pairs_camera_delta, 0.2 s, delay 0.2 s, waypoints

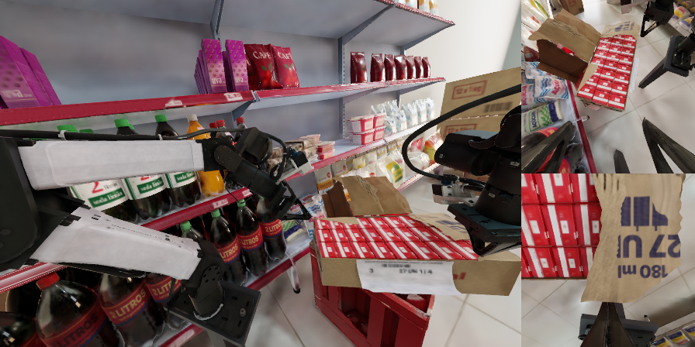R 427 146 282, 22 88 42, 97 -13 -22, 0. L 99 82 379, 84 51 21, 7 29 -96, 91. Camera 789, -18 -94 -30

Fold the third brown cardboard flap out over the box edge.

R: position x=+5 y=-103 z=+51 rotation rx=+18.0 ry=-3.1 rz=-2.8 | L: position x=+1 y=+0 z=-1 rotation rx=-0.1 ry=-0.1 rz=+0.1 grip=+1
